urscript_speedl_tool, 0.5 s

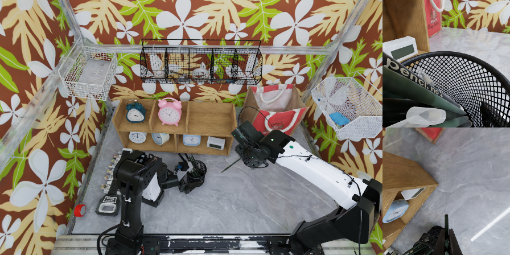R 221 677 416, 3 89 46, 58 36 -73, 5. L 30 825 406, 92 19 35, 35 -1 -94, 83. Camera 872, 1 77 64, 100 -1 0

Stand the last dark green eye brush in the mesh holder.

speedl(in_tool([-0.035, -0.046, -0.048, 0.38, 0.18, -0.58]), a=5) # right
rq_move(255) # right
speedl(in_tool([0.000, 0.000, 0.000, 0.00, 0.00, 0.00]), a=5) # left
rq_move(44) # left
